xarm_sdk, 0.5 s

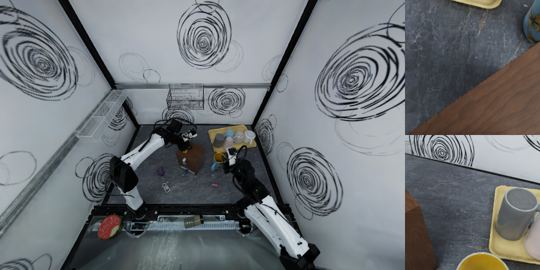R 241 -197 261, 88 35 -31, 37 -93 0, 30. L 361 24 211, 26 -52 -81, -90 -44 0, 46. Camera -121 -57 892, 64 -1 -77, -1 -100 1
right.set_servo_cartesian([241.1, -197.0, 261.4, -179.8, -71.9, 21.7])
right.set_gripper_position(268)
left.set_servo_cartesian([361.3, 23.9, 210.9, -179.7, -35.8, -64.0])
left.set_gripper_position(413)

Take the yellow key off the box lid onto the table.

right.set_gripper_position(272)
left.set_servo_cartesian([361.2, 23.6, 211.6, -179.5, -36.1, -64.1])
left.set_gripper_position(148)
